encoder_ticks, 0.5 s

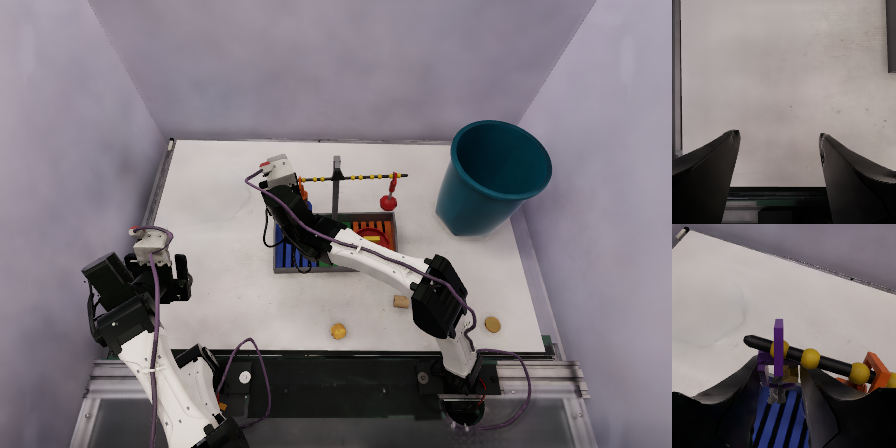R joints 58 119 103 -3 36 8, 402 141 242, 91 32 -25, 35 -94 6, 30. L joints 36 41 51 -57 28 26, 186 365 202, 76 -1 -65, 0 -100 1, 63. Camera -116 20 987, 49 -2 -87, 0 -100 2
2703,3398,3220,2019,2462,2135,30,2456,2514,2629,1395,2364,2341,63

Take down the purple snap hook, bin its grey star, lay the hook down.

2706,3378,3238,2021,2465,2135,0,2456,2514,2629,1395,2364,2341,64
